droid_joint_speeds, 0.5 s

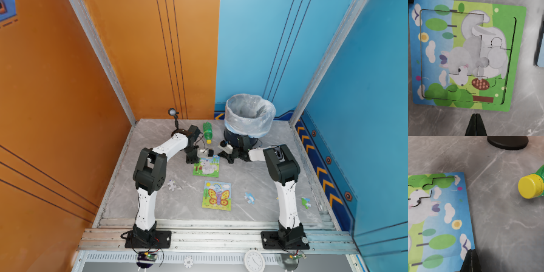R joints 17 131 75 9 -47 -38, 452 -39 18, 24 83 -51, 96 -27 1, 0. L joints -24 119 94 -58 13 67, 374 97 66, 1 -26 -97, -100 2 -2, 0. Camera -122 48 897, 64 1 -77, 1 -100 -1

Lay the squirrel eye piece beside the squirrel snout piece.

[0.00, 0.00, 0.00, 0.00, 0.00, 0.00, 1.00, 0.28, -0.50, -0.73, 0.26, 0.18, -0.04, 0.41]
